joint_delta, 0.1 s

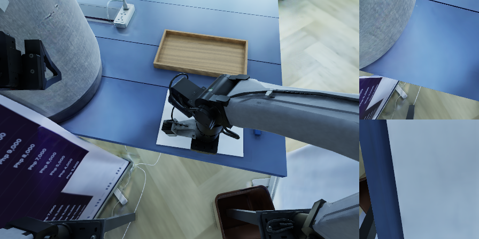R joints 46 105 73 -56 3 -30, 231 -72 43, 3 -2 -100, 97 -23 3, 35. L joints -16 77 99 -84 -7 -15, 277 255 304, 47 0 -89, 1 -100 0, 92. Camera 71 5 542, 43 -2 -90, -4 -100 0

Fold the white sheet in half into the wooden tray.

R504514516486485479499
